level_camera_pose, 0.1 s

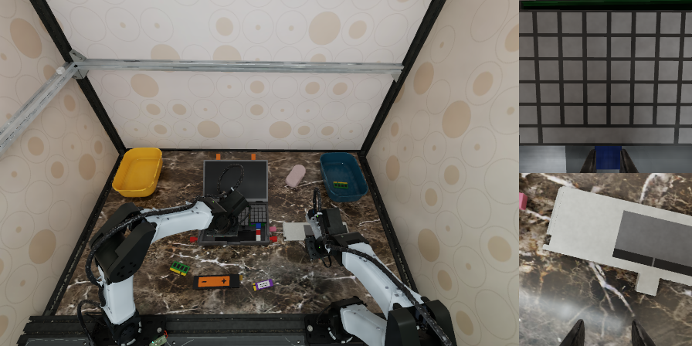R 199 807 367, -12 91 41, 96 1 27, 37. L -109 836 440, -2 94 35, 100 2 1, 18. Camera 875, 2 76 65, 100 -2 0
R550702342488591541596501527037 L473709360498594535600502501018

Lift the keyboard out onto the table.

R550702342488590541596501527038 L462700356499594533600501501003
